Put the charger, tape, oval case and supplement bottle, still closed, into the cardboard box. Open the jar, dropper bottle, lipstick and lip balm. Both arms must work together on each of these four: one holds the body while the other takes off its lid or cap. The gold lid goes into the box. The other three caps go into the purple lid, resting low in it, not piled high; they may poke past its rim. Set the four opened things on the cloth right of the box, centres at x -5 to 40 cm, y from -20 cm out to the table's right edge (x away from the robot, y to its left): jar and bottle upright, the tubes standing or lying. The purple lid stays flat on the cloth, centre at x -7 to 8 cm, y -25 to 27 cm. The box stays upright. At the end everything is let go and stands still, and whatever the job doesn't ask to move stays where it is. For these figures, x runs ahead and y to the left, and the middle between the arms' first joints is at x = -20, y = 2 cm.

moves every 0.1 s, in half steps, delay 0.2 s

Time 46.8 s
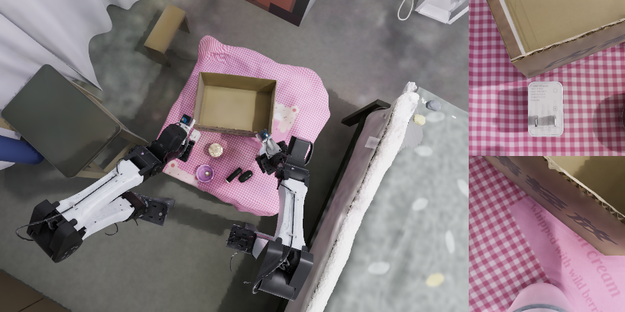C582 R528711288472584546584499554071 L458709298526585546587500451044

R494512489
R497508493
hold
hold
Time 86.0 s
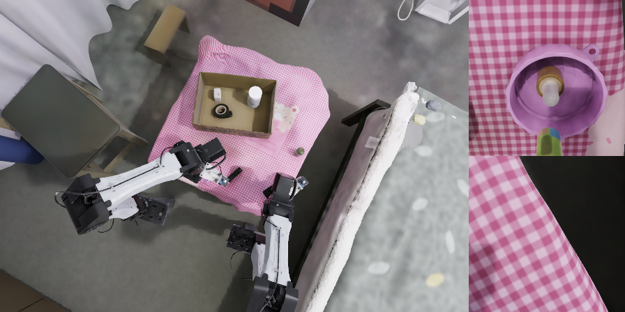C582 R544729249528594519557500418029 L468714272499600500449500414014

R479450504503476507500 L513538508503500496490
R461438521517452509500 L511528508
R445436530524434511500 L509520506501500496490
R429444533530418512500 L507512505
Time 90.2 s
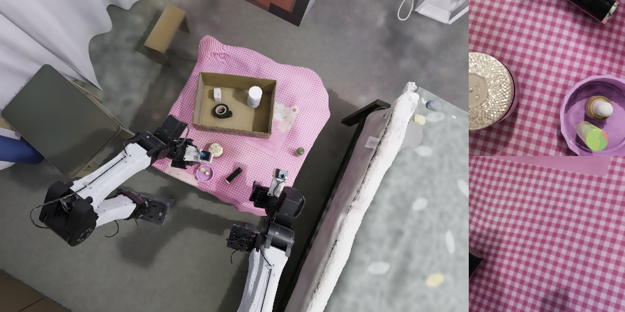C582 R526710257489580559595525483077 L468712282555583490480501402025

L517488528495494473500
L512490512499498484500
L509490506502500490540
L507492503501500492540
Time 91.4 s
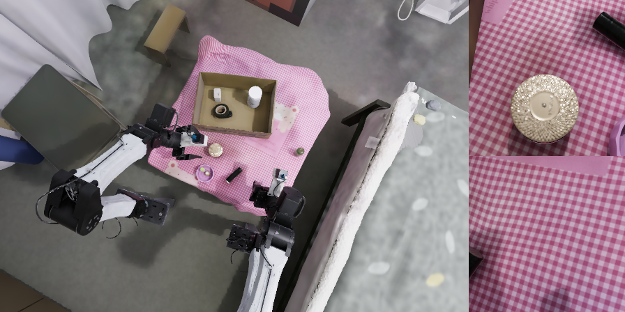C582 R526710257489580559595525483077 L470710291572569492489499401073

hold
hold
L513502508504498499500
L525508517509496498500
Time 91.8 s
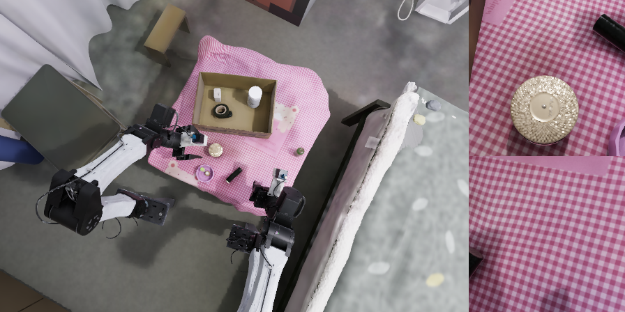C582 R526710257489580559595525483077 L470710291572569492490499400073

L544524516509496496500
L557540511509498498500
L557554502504500503500
L550554503
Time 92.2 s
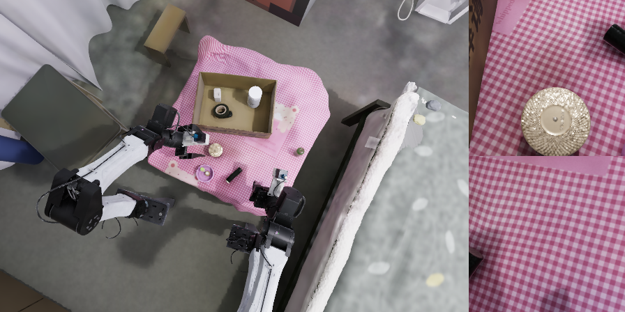C582 R526710257489580559595525483077 L474711292575566495491501400073

L534544502503498505500
L522536500501498506500
L512526502503498507500
L507518505503498507500
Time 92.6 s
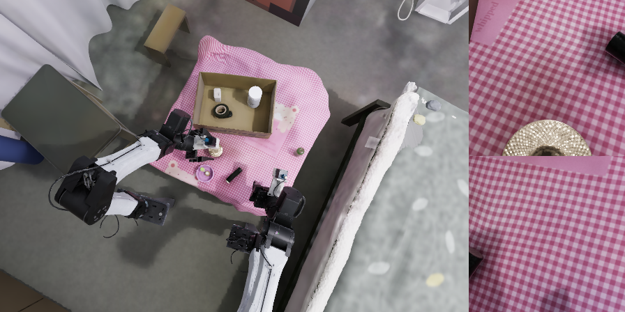C582 R526710257489580559595525483077 L481718290574566492490500401073

L503516505503498507500
L502516502503500507500
L502516502503500507500
L502516502503500507500
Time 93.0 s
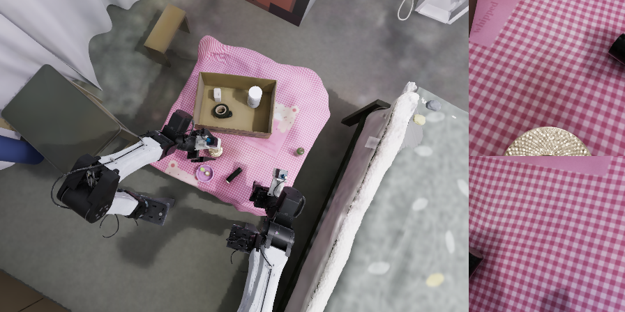C582 R526710257489580559595525483077 L482719290574566492490500400073

L502512502503500507500
L501506504
L501502504
L501498504
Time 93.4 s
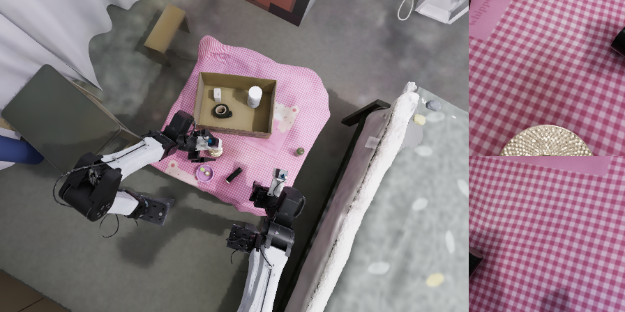C582 R526710257489580559595525483077 L482721290573568493490500400073

L504498503
L504496503
L504496503
L504496503
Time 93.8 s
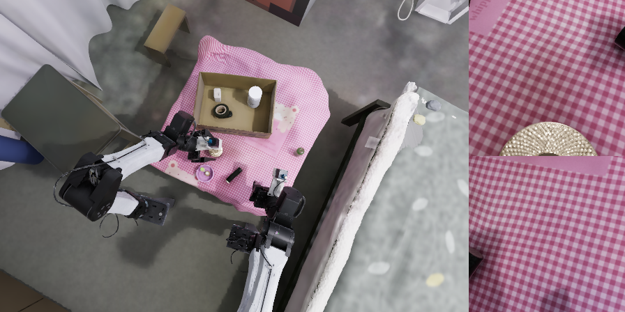C582 R526710257489580559595525483077 L482721290572569493491500400073

L502496502
hold
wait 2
R487492506508482501500 L500500498500500498460
R472484509514464503500 L500500498500500498460
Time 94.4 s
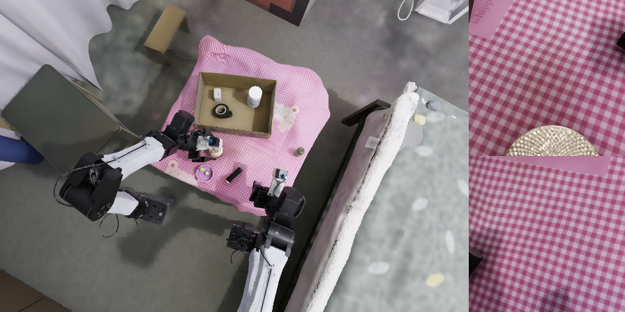C582 R526710257489580559595525483077 L482721290572569494491500400073

R452468515526440503500 L500500498500500498460
R439454523536422505500 L500500498500500500460
R434440526544412504500 L500500498500500500460
R431428530550408505500 L500500500500500500460
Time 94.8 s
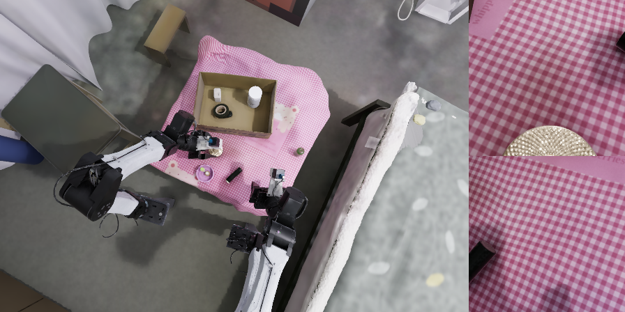C582 R524709258480577561597526498077 L482721290572569494491500400052

R432422528554408504500 L497494493498502500490
R432420526556408506500 L496486487496506499490
R433424520554408506500 L497460471497520493490
R434424518551410508500 L498434455496532487490
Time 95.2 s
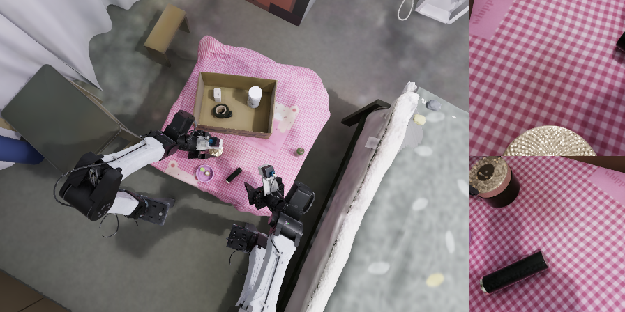C582 R516703262454566559588524541077 L482721290572569493491500400052

R432426514551410510500 L503396440499552473490
R431426508549410511500 L509366430504568458490
R434428506544416514500 L510354425503576452490
R436432502538424515500 L503356417501578451490
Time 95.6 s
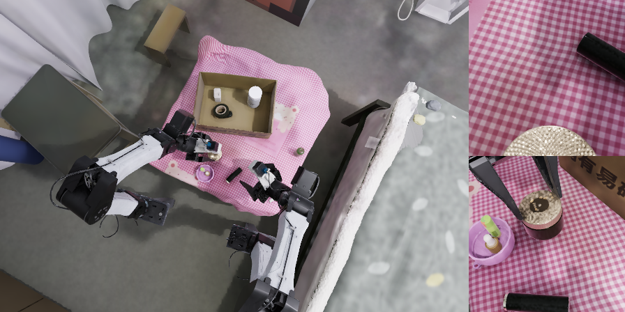C582 R510696267430555546561513578077 L482714285572566482475501403052

R447442498526442515500 L499366420498572457490
R458452496514458515500 L498380424493566462490
R471464493503478515500 L497414438486548475490
R477472492495490513500 L497438451483532485490
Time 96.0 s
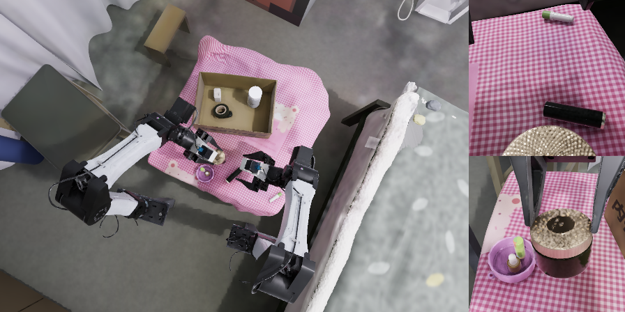C582 R503690271416548526529498596077 L485695279574554460443517419052

R482476488493496513500 L495456460481518490490
R485478493493498513500 L496466469483508495490
R485478493493500513500 L496472477485504495490
R487478495494500511500 L499474482485502495490
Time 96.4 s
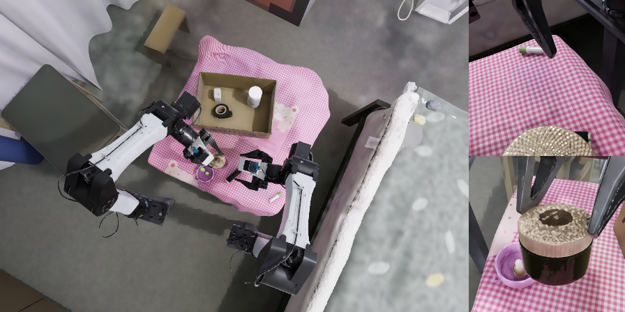C582 R502689270414546521523497597077 L486688275569550447432521430052

R489480496494500509500 L499474484485500495490
R493486497497500507500 L501474484487500495490
R494492497497500506500 L500478488489500496490
R498498498 L502484490491500496490
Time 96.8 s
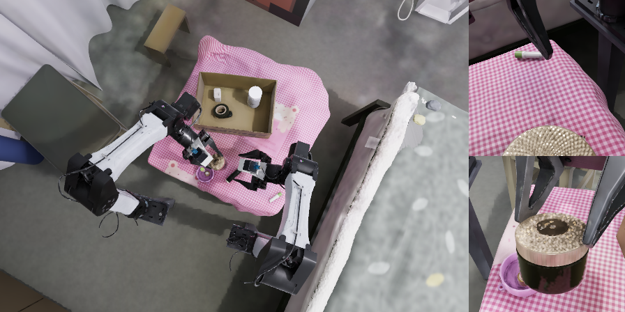C582 R501687270412544520522499598077 L485687274569548446431519430052

L501490494
L500496498
hold
hold
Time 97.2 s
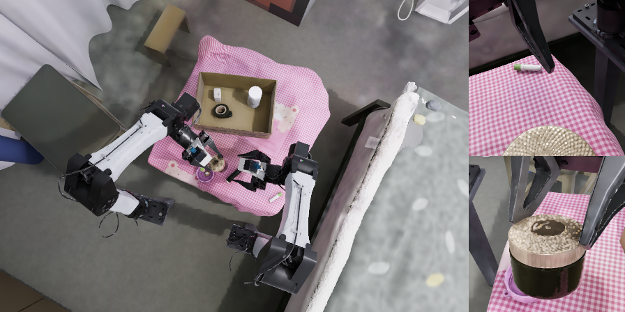C582 R500686269411542520522501597077 L485685272570544443432517429052

hold
hold
R492508511498504498500
R484514519494508497500
R463522524494510497500
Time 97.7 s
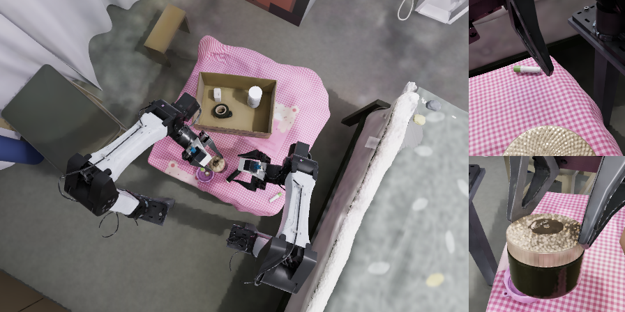C582 R500686270411542520522501598077 L485685272570544443432517429052

R447526523494510497500
R441526520499508496500
R447522523503506496500
R464520518505506497500
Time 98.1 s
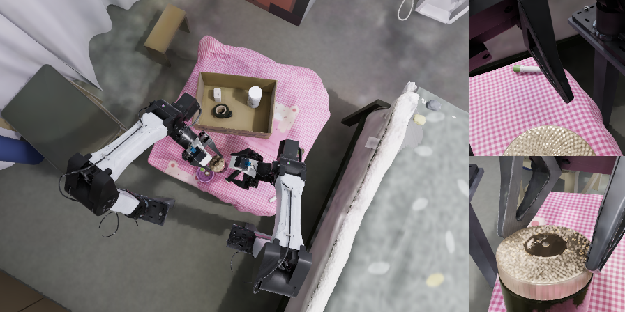C582 R493689271412543518522504598077 L485685272570544443431517429052

R477518512507504497500
R492510511507504495500
R500506510507504495500
R503504507505504495500
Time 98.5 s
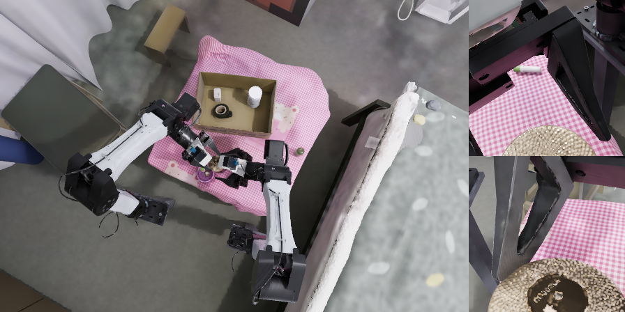C582 R486692272411543517521504598077 L485685272570544443431517429052

R503504505505504495500
R504504503503504494500
R504506503503504494500
R502506500503504496500
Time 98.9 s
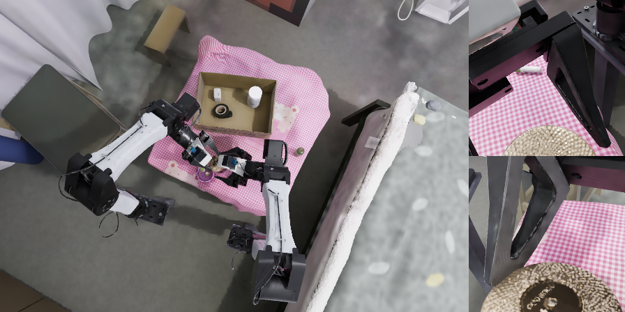C582 R486692272411542518521503598077 L485685272570544443432517429052

R502504500
hold
hold
hold
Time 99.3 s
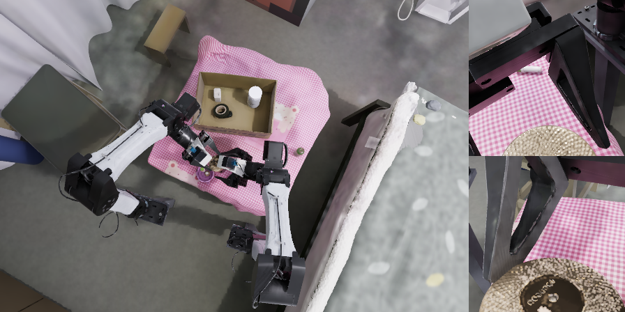C582 R486692272412544520523501597077 L485685272570544443432517429052

hold
hold
R500500498500500500460
R500500500500500500460
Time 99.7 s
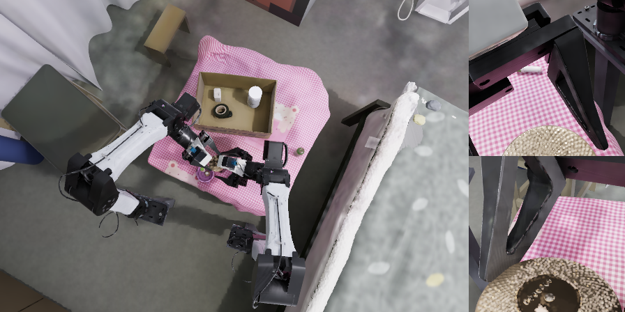C582 R486692273413544521523501597077 L485685272570544443432517429052

R500500500500500500460
R498500498500500500460
R498500498500498500460
R498500500500498500460
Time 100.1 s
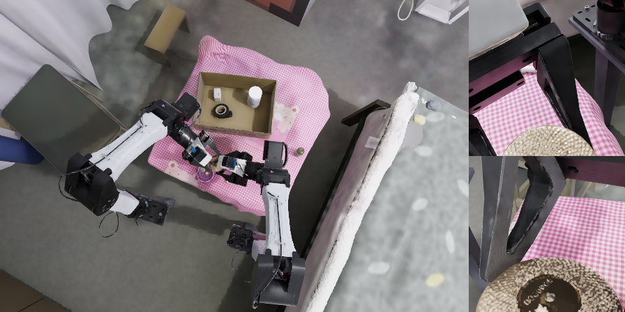C582 R486692273413544521523501597055 L485685273570544443432518429052

R503498515502510498490 L503500505495490503490
R507494530507522497490 L508498512491478506490
R512490535513544496490 L510498514482464507490
R513480539519560495490 L508494514478450508490
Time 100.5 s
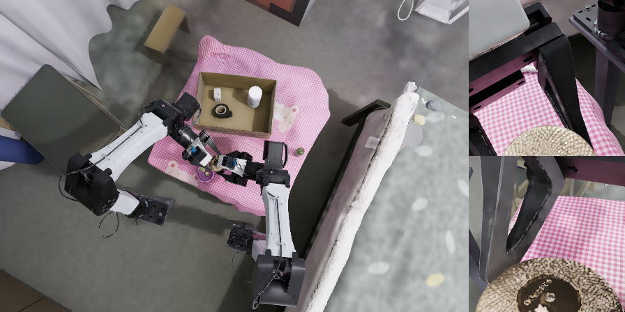C582 R486693273413544522525500597055 L486685273570544444432517428052

R517478538525574497490 L508490514476442508490
R524476543527582495490 L508488522476436508490
R533480543529588495490 L509490528476432508490
R539480542529590495490 L509490530476428508490
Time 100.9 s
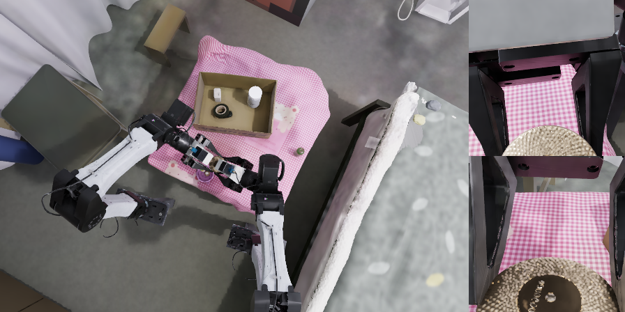C582 R486693272423545545548493588055 L485685272579542455448507415052

R536482535529582495490 L509490530480428507490
R533482531529576495490 L507488530483430505490
R526484525523556496490 L505488525490444500490
R515480519520538500490 L507490520496458497490
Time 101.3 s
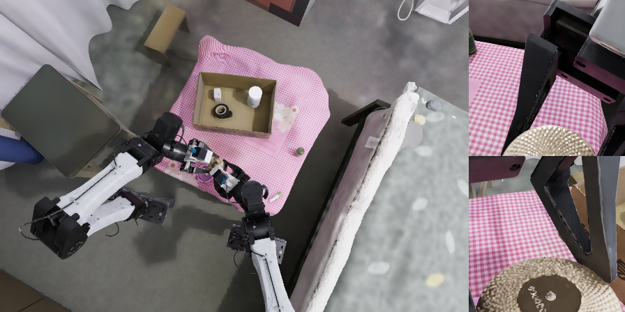C582 R486694272444541572572482567055 L485686271587543475475494403052

R510468520520522504490 L505488515503476496490
R506460521521514506490 L500492510504486499490
R506458521521510508490 L494486511504492499490
R504460521519506508490 L492476511507494497490
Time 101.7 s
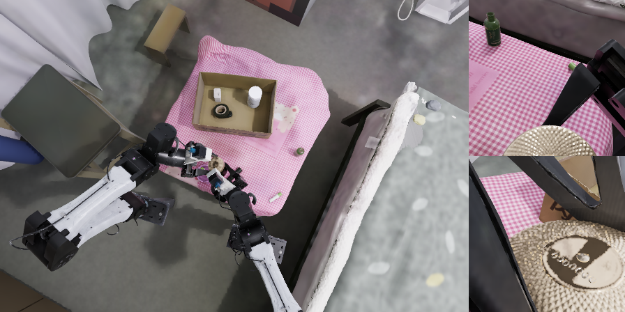C582 R486698270456543579580478556055 L485685272589543487491489401052

R504462521519506508490 L493470513509494496490
R502462521519506508490 L497464516511494494490
R503462519517506507490 L497470516511494494490
R503460519517506507490 L497476514509494494490
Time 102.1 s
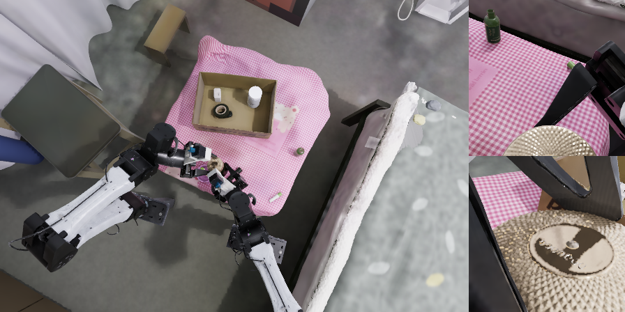C582 R486699270457542580580477555055 L484684271589543487492488401052

R502460521517506507490 L498482512509494496490
R502460521517506507490 L500482512509496496490
R502460521517506507490 L500484512509496496490
R503462519515504505490 L500482512509496494490
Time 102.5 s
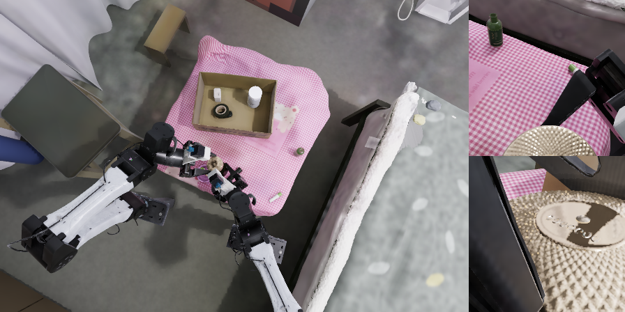C582 R487699270457542580580478555055 L484683272589543488492488401052

R501468514513504505490 L500484512509496494490
R500474510509502504490 L500488510509496496490
R500480508507502503490 L502494509507498497490
R499488506 L501500506
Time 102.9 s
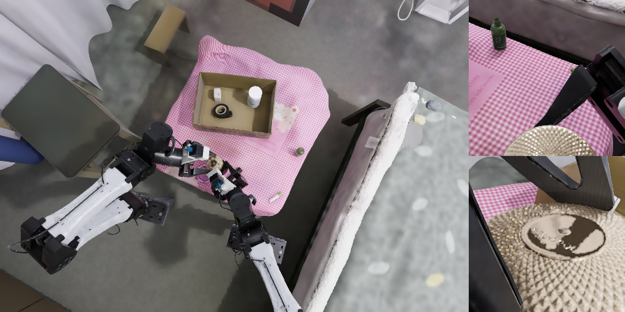C582 R487696272457537583582476553055 L484681272590542489493490401052

R499492504 L501502504
R500496502 L500504502
L500504500
L500504500
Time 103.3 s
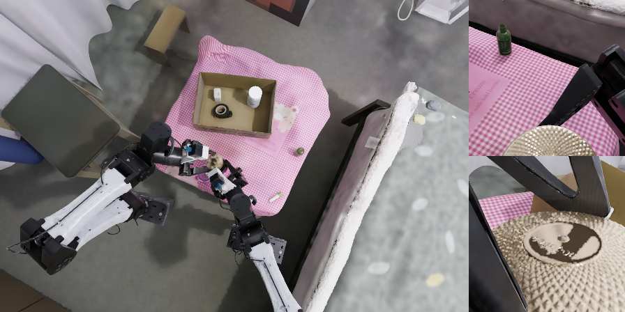C582 R487694273457534584582476552055 L484680273591541491494493400052

L500504500
L500504500
L500504500
L500504500
L500504500
L500504500
L500504500
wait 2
